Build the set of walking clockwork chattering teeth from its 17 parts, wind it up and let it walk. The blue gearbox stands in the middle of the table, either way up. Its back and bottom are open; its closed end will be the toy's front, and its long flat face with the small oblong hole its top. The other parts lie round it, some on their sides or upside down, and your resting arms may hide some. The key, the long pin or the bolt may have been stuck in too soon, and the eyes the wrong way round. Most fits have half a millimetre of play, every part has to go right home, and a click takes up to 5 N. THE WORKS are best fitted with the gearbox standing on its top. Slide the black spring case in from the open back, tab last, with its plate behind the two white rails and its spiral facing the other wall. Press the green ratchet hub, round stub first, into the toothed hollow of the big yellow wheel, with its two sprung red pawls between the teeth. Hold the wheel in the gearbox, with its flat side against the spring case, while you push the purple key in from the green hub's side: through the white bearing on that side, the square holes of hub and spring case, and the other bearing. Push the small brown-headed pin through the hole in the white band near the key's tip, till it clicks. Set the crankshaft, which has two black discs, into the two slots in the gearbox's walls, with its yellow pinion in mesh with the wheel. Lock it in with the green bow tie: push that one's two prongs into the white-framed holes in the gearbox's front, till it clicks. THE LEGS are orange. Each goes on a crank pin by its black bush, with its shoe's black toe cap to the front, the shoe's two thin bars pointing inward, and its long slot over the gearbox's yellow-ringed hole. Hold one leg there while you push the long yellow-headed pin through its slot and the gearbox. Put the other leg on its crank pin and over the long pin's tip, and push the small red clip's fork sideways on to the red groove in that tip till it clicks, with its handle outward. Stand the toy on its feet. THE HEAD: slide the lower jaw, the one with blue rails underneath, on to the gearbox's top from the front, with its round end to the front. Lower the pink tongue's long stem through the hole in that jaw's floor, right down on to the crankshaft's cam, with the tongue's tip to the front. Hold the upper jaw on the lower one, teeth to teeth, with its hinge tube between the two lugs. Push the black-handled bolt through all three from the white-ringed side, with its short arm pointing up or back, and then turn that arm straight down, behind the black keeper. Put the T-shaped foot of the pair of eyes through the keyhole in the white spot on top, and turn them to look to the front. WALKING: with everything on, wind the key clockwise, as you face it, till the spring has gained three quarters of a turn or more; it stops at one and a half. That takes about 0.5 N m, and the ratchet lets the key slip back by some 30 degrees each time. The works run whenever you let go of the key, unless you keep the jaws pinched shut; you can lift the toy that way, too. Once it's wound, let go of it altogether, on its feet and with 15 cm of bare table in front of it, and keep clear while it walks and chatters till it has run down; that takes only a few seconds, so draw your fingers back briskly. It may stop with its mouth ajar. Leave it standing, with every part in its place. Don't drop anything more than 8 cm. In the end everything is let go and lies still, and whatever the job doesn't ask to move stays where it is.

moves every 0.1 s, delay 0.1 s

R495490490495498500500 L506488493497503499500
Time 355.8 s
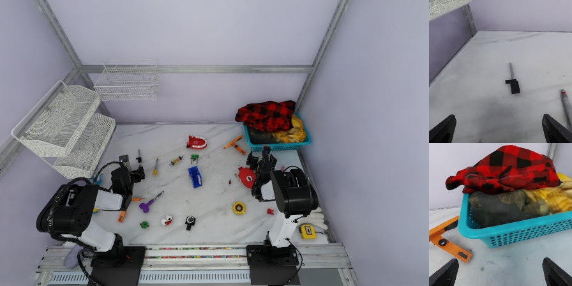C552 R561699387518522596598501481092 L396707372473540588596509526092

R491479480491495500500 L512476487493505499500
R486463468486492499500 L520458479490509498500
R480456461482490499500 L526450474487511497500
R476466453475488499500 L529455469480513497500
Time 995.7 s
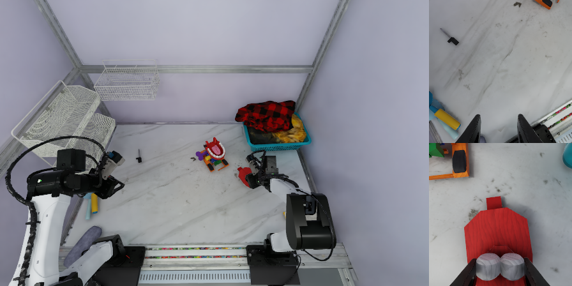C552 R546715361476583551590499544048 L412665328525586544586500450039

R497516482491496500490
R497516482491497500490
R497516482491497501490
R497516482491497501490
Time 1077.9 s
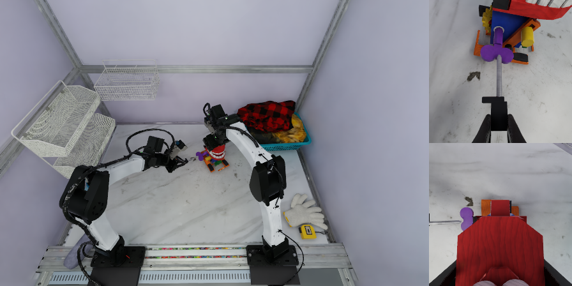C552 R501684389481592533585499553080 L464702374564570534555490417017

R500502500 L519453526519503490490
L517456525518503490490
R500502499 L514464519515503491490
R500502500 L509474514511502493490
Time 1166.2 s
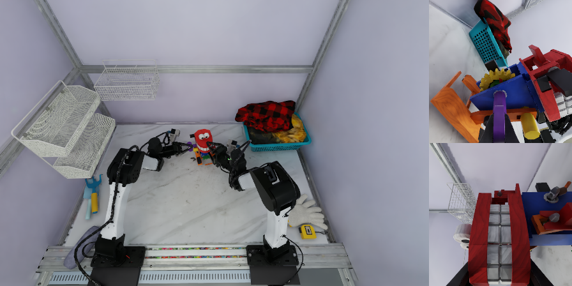C552 R492684386430504571503600498053 L472703401597497523509414450008

R501487500505500503490 L500498499576497518493
R501487500505500503490 L500498499577497518493
R500487500505500503490 L500498499577497518493
R500487499505500503490 L500498498578497518493
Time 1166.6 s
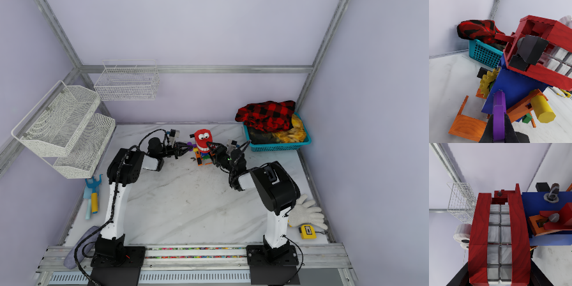C552 R492684386430504571503600498053 L472703401597497523520466408008

R500487500505500503490 L500498498578497518493
R500487500505500503490 L500498498578497519493
R500487500505500503490 L500498498579498519493
R500487499505500503490 L500498497578498519493
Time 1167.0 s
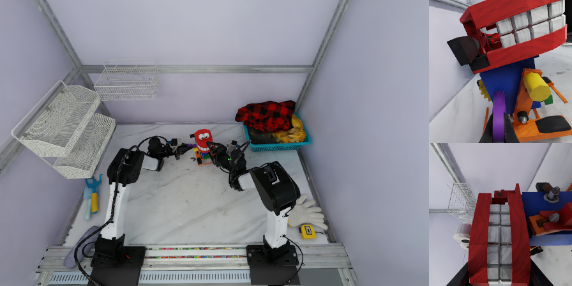C552 R492684386430504571503600498053 L473703401597497523523536409008

R500487500505500503490 L500498497578498519493
R500487500505500503490 L500498497577498519493
R500487500505500503490 L500498497577498518493
R500487499505500503490 L500499496576498518493
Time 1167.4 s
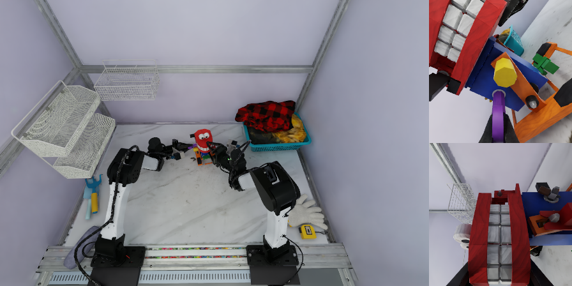C552 R492684386430504572503600498053 L473703401597497524513589456008

R500487499505500503490 L500499496576498518493
R500487500505500503490 L500499496576498519493
R500487500505500502490 L500499496557499514493
R500487499506500502490 L500500496537500509493
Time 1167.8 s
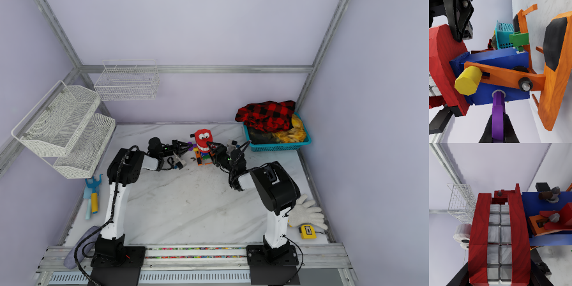C552 R492684386430504572503600497053 L473703401597497524498598522008

R500487499506500502490 L500500496520501505493
R500487499506500502490 L500500496511501503493
R500487500506500502490 L500500496506501501493
R500487500506500502490 L500500496503501501493
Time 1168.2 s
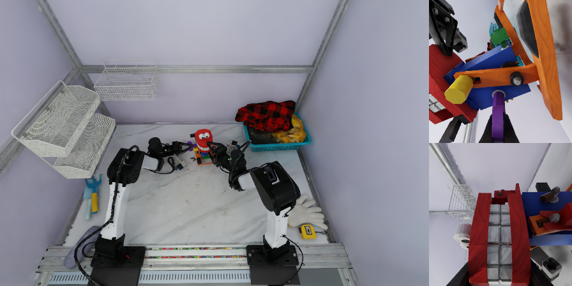C552 R493684387431504572502600497053 L473703401597497524492590543008

R500487499506500502490 L500500496
R500487499506500502490 L500500496
R501487500506500502490 L500500497
R501487500506500502490 L500500497
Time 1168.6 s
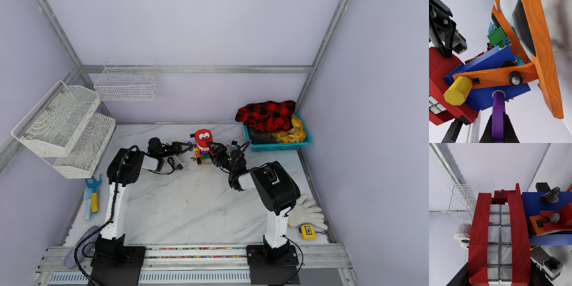C552 R492684386430504572502600497053 L472703401597497524492589545008

R501487500506500502490 L500500497
R500487500506500502490 L501500497
R500487500506500502490 L501500498
R500487500506500502490 L501500498
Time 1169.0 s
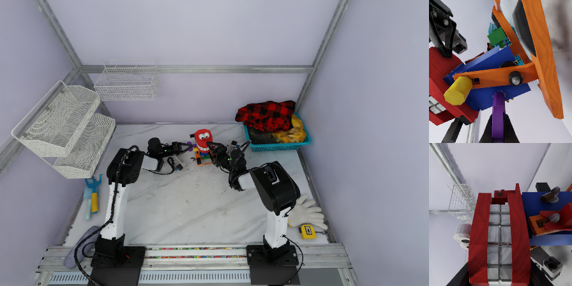C552 R492684386430504571502600497053 L472703401597497524491589545008

R501488500506500502490 L501500498
R501487500506500502490 L501500498
R500487500506500502490 L501500498
R500488499506500502490
R500487499506500502490
R500487500506500502490
R500488500506500502490
R500487500506500502490
R500487500506500502490
R500487500506500502490
R500487500506500502490 L501500499500501500540
R500487500506500502490 L500500499500501500540
R501487500506501502490 L500500503500499500540
R501487500505501502490 L498500509499495500526
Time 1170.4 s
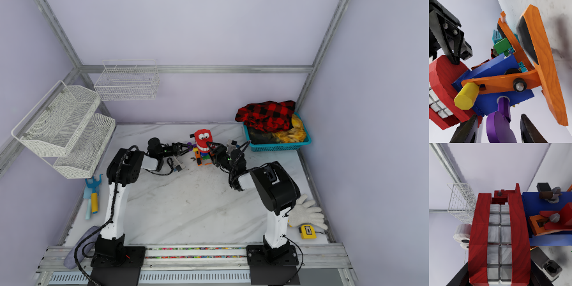C552 R492684386430504571503600497053 L473703398598497517494588546048

R501487500505501502490 L498501511499494500520
R501488500505500502490 L498501510499494500508
R501488500505500502490 L499501510499494499500
R501488500505500502490 L499501508499496500500
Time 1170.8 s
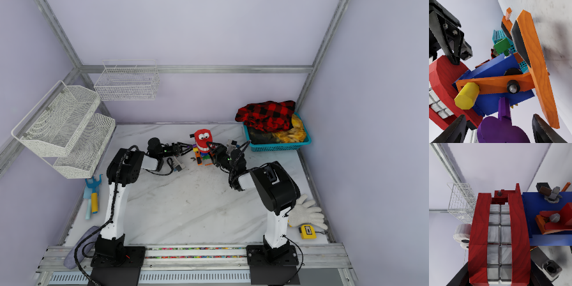C552 R492684386430504571503600498053 L473702399598497519494588547070

R500488499505500503490 L499501506499497500500
R500488499505500503490 L499501503479499495500
R500488499505500503490 L500500502460501490500
R500488500505500503490 L500500500443503486500
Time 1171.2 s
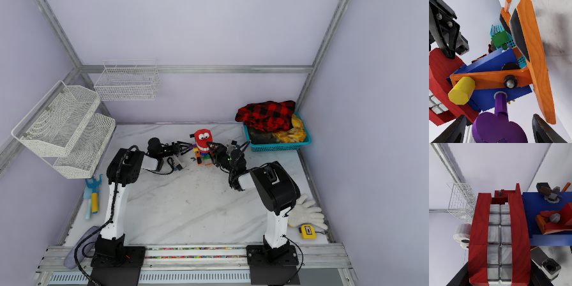C552 R492684386430504571503600498053 L472703400597497522494592539070

R500488500505500503490 L500500500435504484500
R500488500505500503490 L501500499431504483500
R500488500505500503490 L501500499429504483500
R500488500505500503490 L501500499428504483500
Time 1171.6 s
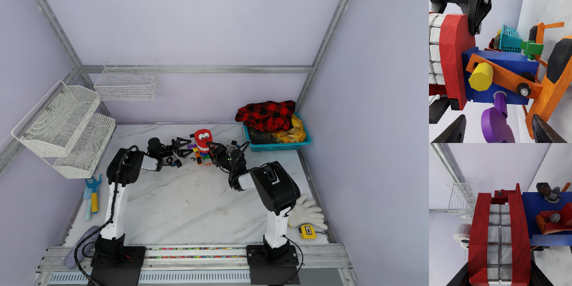C552 R492684386430504571503600498053 L472702400597497523507598482070

R500488500505500503490 L501501499427504482500
R500488500505500502490 L501500499427504482500
R500488500505500502490 L500499499427504482500
R500488500505500502490 L500499499428504482500
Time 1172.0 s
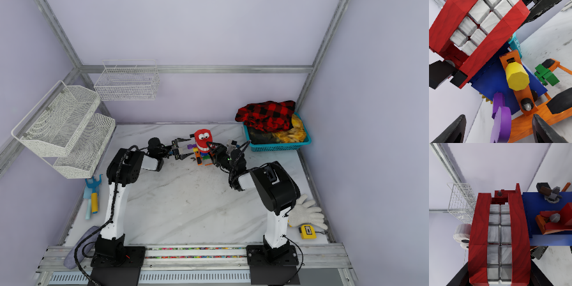C552 R492684386430504571503600498053 L472703400597497523520562424070

R500488500505500502490 L500499499428504482500
R500488500505500502490 L501499499428504482500
R500487500505500502490 L501499499428504482500
R501488500505500502490 L501500499428504482500
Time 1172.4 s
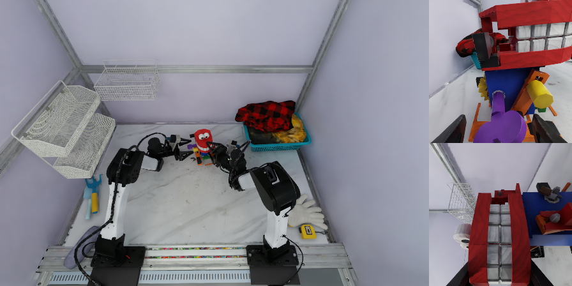C552 R492684386430504571503600498053 L472702400597497523523496403070

R500488500505500502490 L500500499428504482500
R500488500505500502490 L500499499429504482500
R500488500505500502490 L500499499429504482500
R501488500505500502490 L501499499430504482500
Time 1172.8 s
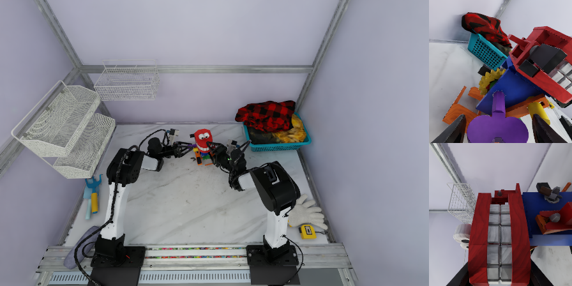C552 R492684386430504571503600498053 L472702400597497523515431429070

R500488500505500502490 L501500499430504482500
R500488500505500502490 L501500499430504482500
R500488500505500502490 L500500499430504482500
R500488500505500502490 L500500499450504487500
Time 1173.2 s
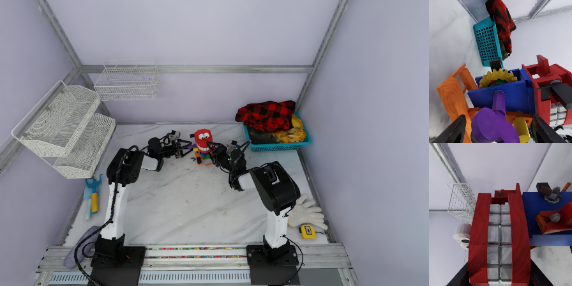C552 R492684386430504571503600498053 L472702401597497524500401490070

R500488500505500502490 L500500499469503492500
R500488500505500502490 L501500499485502496500
R500488500505500502490 L501500499494502498500
R500488500505500502490 L501500499498502499500
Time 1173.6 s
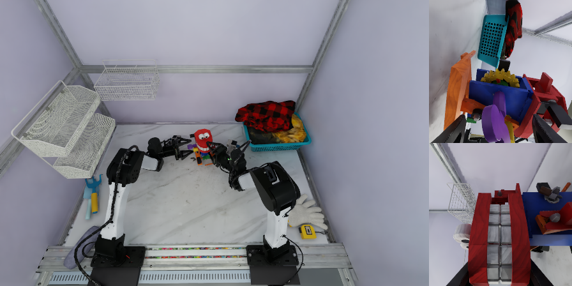C552 R492684386430504571503600498053 L472702401597497523492403524070

R500488500505500502490
R500488500505500502490 L501500498
R500488500505500502490 L501502498
R500488500505500502490 L501502498
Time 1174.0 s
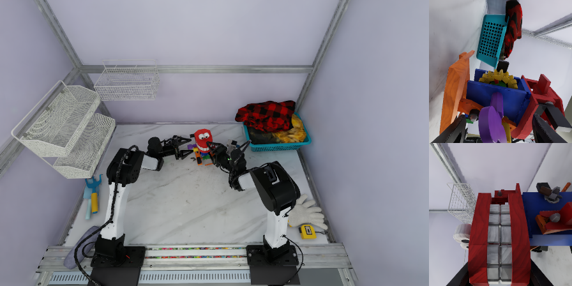C552 R492684386430504571503600498053 L472702401597497523491404525070

R501488500505500502490 L500502498
R500488500505500502490 L500502499
R500488500505500502490 L500502499
R500488500505500502490 L500503499
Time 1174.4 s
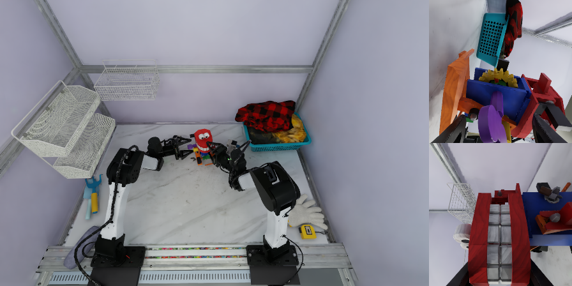C552 R492684386430504571503600498053 L472701401597497522491404525070

R500488500505500502490 L500503500
R500488500505500502490 L500503500
R500488500505500502490 L500503500
R500489500505500502490 L500504500
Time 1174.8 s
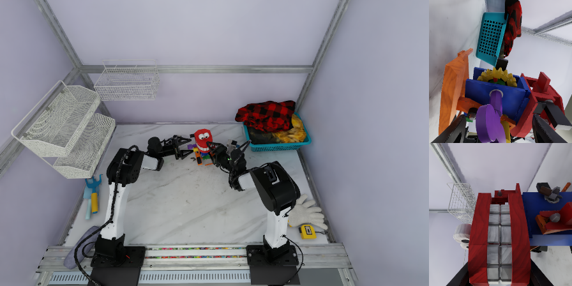C552 R492684386430504571503600498053 L472701401597497522491403524070

R500488500505500503490 L500504500
R500488500505500503490 L500504500
R500488500505500503490 L500503500
R500488500505500503490
R500488500505500503490
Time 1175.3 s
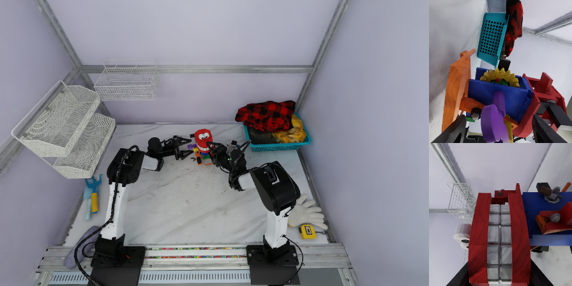C552 R492684386430504571503600498053 L472702401597497522491403525070

R500488500505500503490
R500489500505500503490 L500500500500500500460
R500488500505500503490 L500500500499500500460
R500488500505500503490 L500500500499500500460
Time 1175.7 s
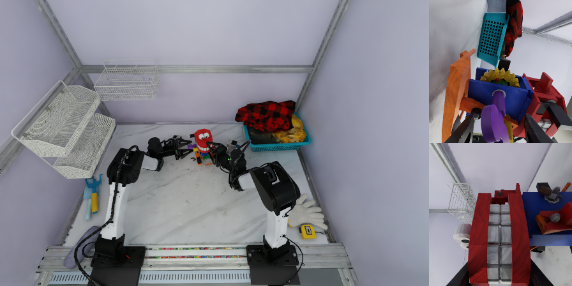C552 R492684386430504571503600498053 L472702401597497522491403524043

R500488500505500503490 L500500500499500500468
R500488500505500502490 L500500500499500500476
R500489500504500503490 L500500500501500500491
R500489500505500502490 L500500500501500500493
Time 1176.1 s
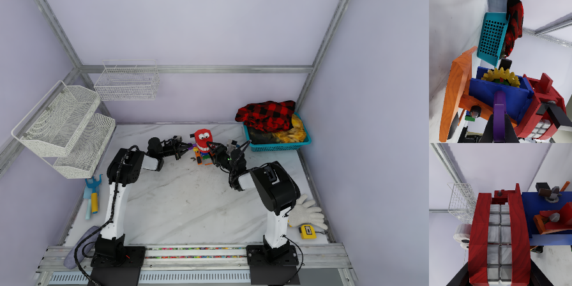C552 R492684386430503571503600498053 L472702401597497522491404526008

R500489500505500502490 L500500500501500500493
R500489500505500502490 L500500500501500500493
R500489500505500502490
R500488500505500502490
R500489500505500502490
R501488500505500502490
R501489500505500502490
R500489500505500502490
R500489499505500502490
R500489500505500502490
R500489500505500502490 L500500500520499505493
R500489500505500502490 L500500500540498510493
R500489500505500502490 L500500500556497513493
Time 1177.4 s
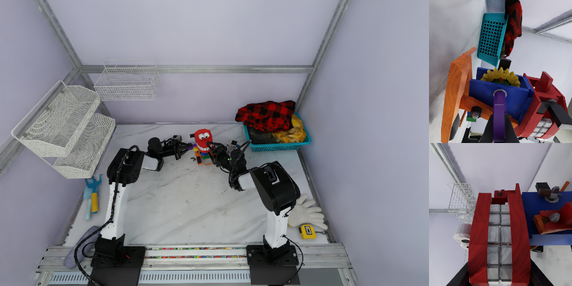C552 R492684386430503571503600498053 L472702401597497522493402518008

R500489500504501503490 L500500500565497515493
R500489500504501503490 L499500500569497517493
R501489500504501503490 L500499500572497517493
R501489500504500503490 L500499500574497518493
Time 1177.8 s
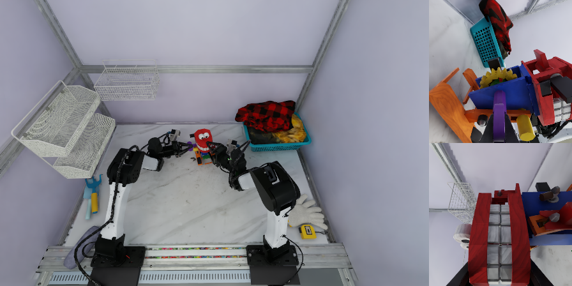C552 R492684386430503571503600499053 L472702401597497523506408461008

R501489500504500503490 L500499499574497518493
R501489500504500503490 L500498499575497518493
R500489500504500503490 L500498499575497518493
R500489500504500503490 L500498499575497518493
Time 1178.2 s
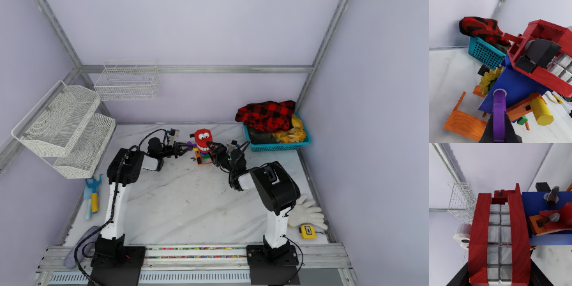C552 R492684386430503571503600499053 L472703401597497523519455413008

R500489499504500503490 L500498498575498518493
R501489500504500503490 L500498498575498518493
R501489500504500503490 L500498498575498518493
R500489499504500503490 L500497497575498518493
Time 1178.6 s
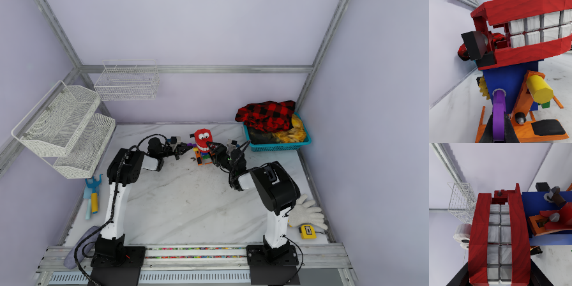C552 R492684386430503571503600498053 L472703401597497524524525406008

R500489499505500502490 L501497497574498518493
R500489499505500502490 L501497497574498518493
R501489500505500502490 L501498496574499518493
R500489499505500502490 L500498496574499518493
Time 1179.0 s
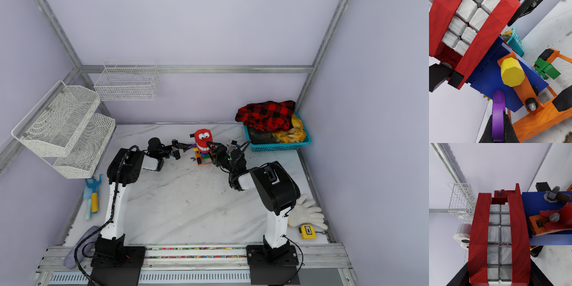C552 R492684386430503571503600498053 L472703401597497524516582445008

R500489499505500502490 L500498496574499518493
R500489499505500502490 L501499496573499518493
R501489500505500502490 L501499495573499518493
R501489500505500502490 L501499495553500514493
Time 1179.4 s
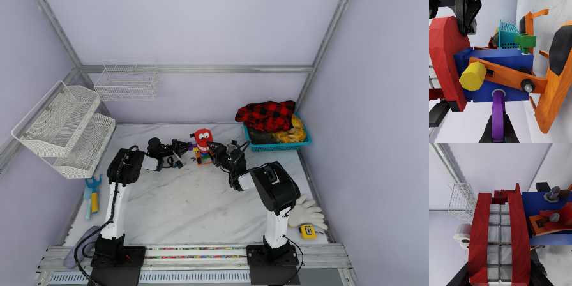C552 R492684386430503571503600498053 L472703401597496524501599512008

R500489500505500502490 L501500495533501509493
R500489499505500502490 L501500495516502505493
R500489499505500502490 L500500496507502502493
R500489500505500502490 L500500496
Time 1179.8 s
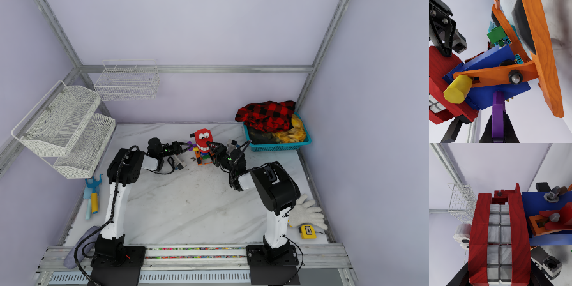C552 R492684386430503572502600498053 L472702401597496524492588547008

R500489500505500502490 L501500496
R500489499505500502490 L501500496
R500489500505500502490 L501500496498502500493
R500489500505500502490 L501501496498502500493
